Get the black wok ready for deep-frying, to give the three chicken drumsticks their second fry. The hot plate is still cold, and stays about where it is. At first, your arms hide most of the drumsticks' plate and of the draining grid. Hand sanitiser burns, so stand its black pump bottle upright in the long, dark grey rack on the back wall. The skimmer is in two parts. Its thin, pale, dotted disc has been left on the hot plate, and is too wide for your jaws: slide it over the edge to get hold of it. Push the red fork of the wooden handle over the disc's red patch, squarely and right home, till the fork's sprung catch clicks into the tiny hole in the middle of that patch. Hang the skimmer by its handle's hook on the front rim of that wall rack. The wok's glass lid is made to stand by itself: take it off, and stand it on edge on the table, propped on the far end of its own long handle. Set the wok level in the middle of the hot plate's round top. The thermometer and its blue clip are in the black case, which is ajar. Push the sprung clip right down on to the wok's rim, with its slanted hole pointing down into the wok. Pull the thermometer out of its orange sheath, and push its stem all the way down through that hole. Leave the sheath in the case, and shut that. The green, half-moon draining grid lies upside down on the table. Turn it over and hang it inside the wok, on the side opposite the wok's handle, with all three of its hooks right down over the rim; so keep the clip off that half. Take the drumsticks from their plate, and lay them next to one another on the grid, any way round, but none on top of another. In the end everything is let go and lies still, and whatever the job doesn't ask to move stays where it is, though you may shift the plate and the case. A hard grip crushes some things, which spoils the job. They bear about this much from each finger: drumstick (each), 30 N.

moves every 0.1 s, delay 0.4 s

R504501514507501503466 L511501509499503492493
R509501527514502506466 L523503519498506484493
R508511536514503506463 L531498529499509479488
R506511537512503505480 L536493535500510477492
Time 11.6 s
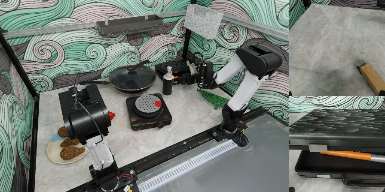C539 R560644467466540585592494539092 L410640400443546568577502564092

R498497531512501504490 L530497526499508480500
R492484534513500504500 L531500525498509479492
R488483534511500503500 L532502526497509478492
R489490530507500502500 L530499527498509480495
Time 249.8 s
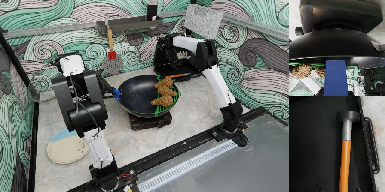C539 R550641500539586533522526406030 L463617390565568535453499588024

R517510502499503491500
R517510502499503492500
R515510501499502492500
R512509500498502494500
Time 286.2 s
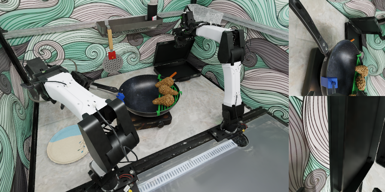C539 R543598517470559575527581447071 L441595387533546582554419524043

R500505500
R500505500
R500505500
R500505500
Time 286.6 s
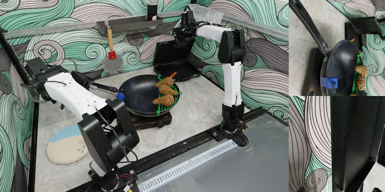C539 R543598517470559575527580447071 L441595387533546582555420523043

R500505500
R500504500
R496512512499500500500 L502503504500499501490
R491519525500500501500 L504506508500498501490
R491518525 L504506508
R488521531 L504507508500497501490
R488517532 L505508508500497501490
R489504528504500502500 L504506507500497501490
R493500518504500502500 L504506508500497501490
R497496508503500502500 L505508509500496501490
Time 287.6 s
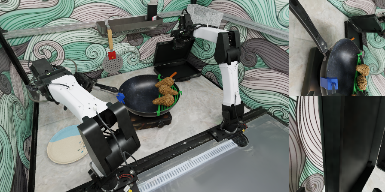C539 R541607522471562573528578444071 L443597388533546582555420522043

R500502500503500502500 L508511510500497501490
R502513494503500502500 L508511511500496501490
R507518480497500500500 L507511511500496501490
R511512468492500498500 L507511511500496500490
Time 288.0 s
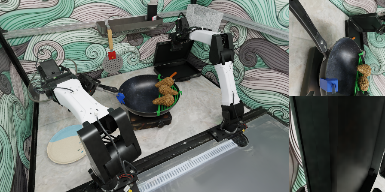C539 R539610528471562573527579445071 L446600390533546582556420522043

R510513471490500497500 L503506508500495500490
R512514465487500495495 L503506508500495500490
R513515459485500494495 L504506509500496501490
R513515460485500494495 L503505509500496501490
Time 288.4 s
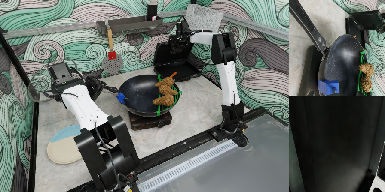C539 R540613525470560574527580446071 L451604392534547582557421521043

R515519457483500494494 L504506509500496500490
R517520456483501494494 L504507508501496500490
R514517461486501495500 L503505508501497500490
R514522460486501495494 L503504507501497500490
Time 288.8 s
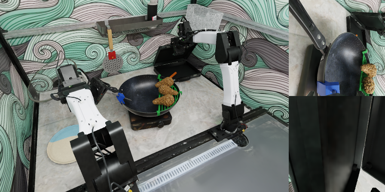C539 R544616516473568568530573439066 L455607394533548581558422522043

R514524461486501496495 L504505508501496500490
R511519469489501497494 L502504507501496500490
R510524470490501497494 L502504507501496500490
R508527472491501497494 L502504507501496499490
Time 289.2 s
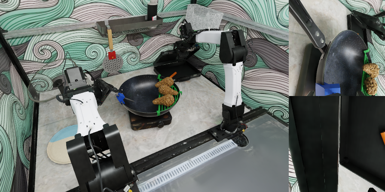C539 R547621507476577559533564431059 L457609395533548581558422522043

R507523476493501498494 L501503507501497500490
R505523481495501499494 L503505506
R503523484498500500495 L506507505500498499490
R503524486499500500500 L504506505
